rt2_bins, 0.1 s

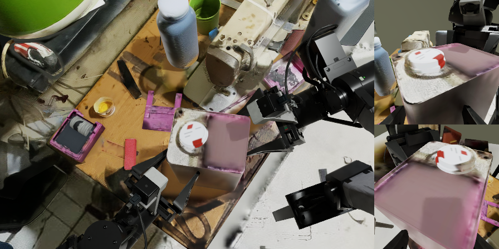R 157 -134 209, 1 91 -41, 100 -2 -1, 67. L 143 0 205, 52 -85 -4, -86 -52 -2, 66. Camera 7 -11 853, 30 -4 -95, -32 -94 -6

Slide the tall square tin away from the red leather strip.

0 128 127 128 128 127 123 78 131 127 128 128 128 121 81
